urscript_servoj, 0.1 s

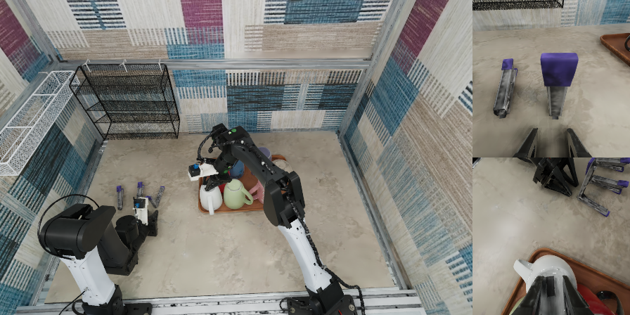R joints 31 142 140 -80 -37 -83, 379 42 121, -23 57 -79, 91 42 4, 23. L joints -7 108 8 75 0 0, 336 260 14, 90 -11 -43, -13 -99 -1, 33. Camera -123 -58 883, 64 -1 -77, -3 -100 -2
servoj([0.5388, 2.4787, 2.4398, -1.4020, -0.6424, -1.4402]) # right
rq_move(192) # right
servoj([-0.1306, 1.8920, 0.1469, 1.3116, -0.0071, 0.0064]) # left
rq_move(163) # left

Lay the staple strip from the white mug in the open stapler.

servoj([0.5413, 2.4882, 2.4415, -1.4109, -0.6361, -1.4430]) # right
rq_move(194) # right
servoj([-0.1349, 1.8824, 0.1500, 1.3564, -0.0025, 0.0067]) # left
rq_move(160) # left
